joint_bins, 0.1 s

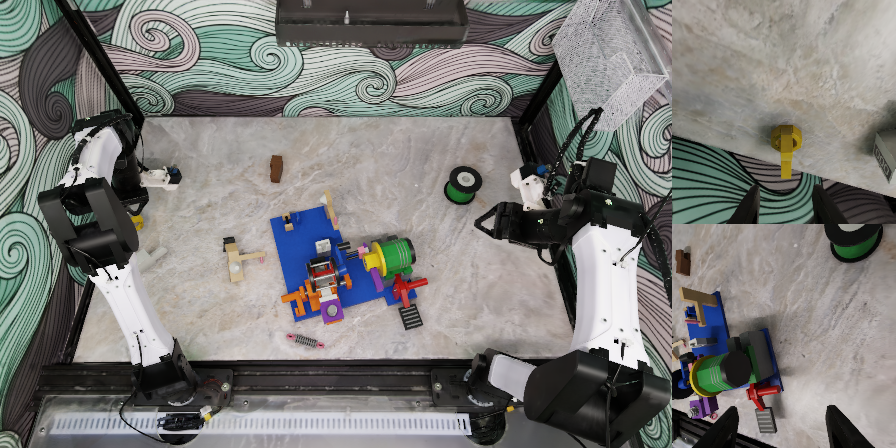R joints -19 73 69 -69 -32 -9, 269 -307 221, 42 41 -81, 0 -89 -45, 58. L joints 19 131 113 -75 -15 79, 399 478 78, -12 24 -96, -88 -47 -1, 37. Camera -90 0 890, 48 -1 -88, 0 -100 1

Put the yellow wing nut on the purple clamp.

128 128 128 128 128 128 157 128 128 124 134 127 129 99
